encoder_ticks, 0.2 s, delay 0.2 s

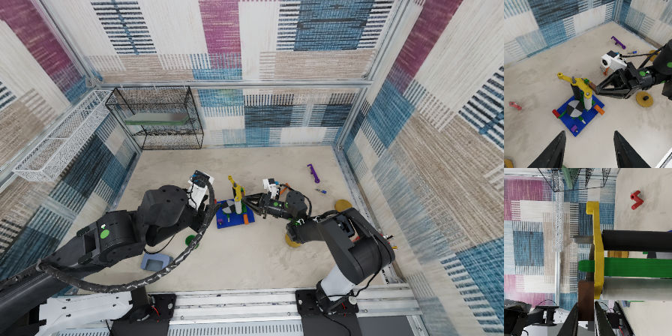R joints 23 96 28 69 -48 90, 304 -40 172, 33 94 0, 0 0 -100, 14. L joints -58 63 72 -44 -18 -13, 222 54 308, 66 -49 -57, -59 -81 1, 46. Camera -45 -60 794, 62 -1 -78, -3 -100 -1
2305,3142,2364,2835,1505,3069,14,1387,2769,2862,1547,1840,1904,46

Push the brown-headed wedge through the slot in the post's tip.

2304,3142,2368,2822,1504,3061,26,1387,2769,2862,1547,1840,1904,47
